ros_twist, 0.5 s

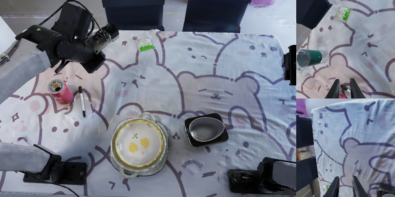R 287 -368 213, 45 -11 -89, -89 -6 -45, 23. L 339 198 186, 53 -16 -83, -68 -67 -30, 19. Camera -85 6 720, 46 4 -89, 5 -100 -2

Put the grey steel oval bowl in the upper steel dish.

right_twist: {linear: {x: 0.000, y: 0.000, z: -0.001}, angular: {x: 0.00, y: 0.00, z: 0.00}}
right_gripper: {position: 0.024}
left_twist: {linear: {x: 0.000, y: 0.000, z: 0.001}, angular: {x: 0.00, y: 0.00, z: 0.00}}
left_gripper: {position: 0.020}
